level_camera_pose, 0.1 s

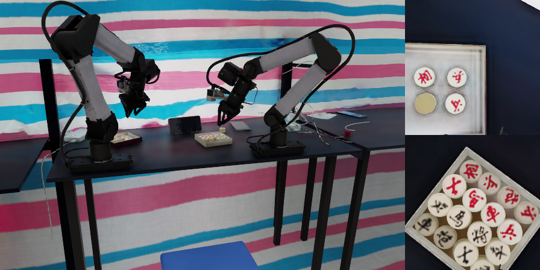R 77 289 1133, -43 87 23, 49 2 87, 34. L -281 260 1150, -30 83 46, 74 -11 67, 31. Camera 377, 0 29 96, 100 0 0
R519572533457587523549502587034 L430565538470583546574489567031

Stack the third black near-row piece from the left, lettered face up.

R521575532457587524549500587033
